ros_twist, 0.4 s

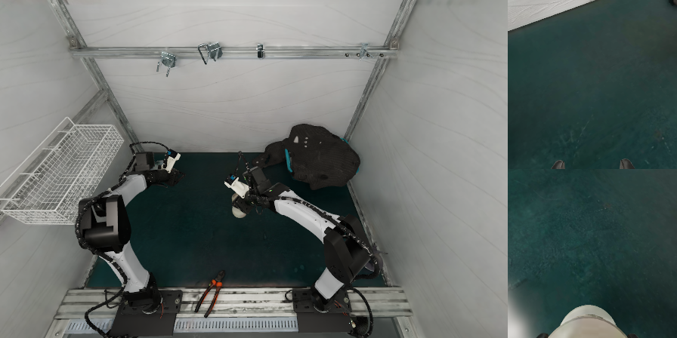R 322 3 168, 37 57 -74, 84 -54 0, 46. L 488 276 136, 64 -43 -63, -52 -85 7, 36. Camera -129 -54 883, 65 -1 -76, -1 -100 0

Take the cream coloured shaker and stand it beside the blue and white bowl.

right_twist: {linear: {x: 0.068, y: 0.087, z: 0.031}, angular: {x: 0.00, y: 0.00, z: 0.16}}
right_gripper: {position: 0.001}
left_twist: {linear: {x: -0.066, y: -0.041, z: 0.016}, angular: {x: -0.18, y: -0.15, z: -0.25}}
left_gripper: {position: 0.036}
